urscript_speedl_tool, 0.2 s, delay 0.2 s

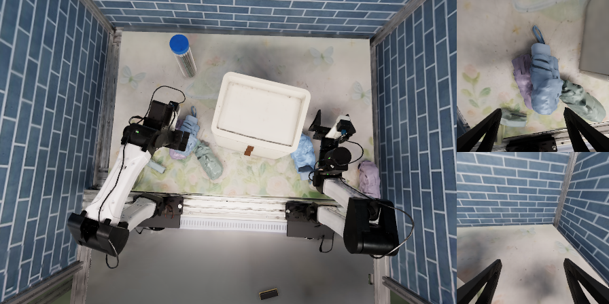R 369 779 219, 20 9 98, 98 -5 -19, 92. L -205 791 147, 5 98 19, 96 1 -27, 92. Camera 926, -1 99 11, 100 1 0

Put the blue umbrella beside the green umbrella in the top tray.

speedl(in_tool([0.000, 0.000, 0.000, 0.00, 0.00, 0.00]), a=5) # right
rq_move(0) # right
speedl(in_tool([-0.004, 0.010, 0.012, 0.00, -0.05, 0.04]), a=5) # left
rq_move(0) # left
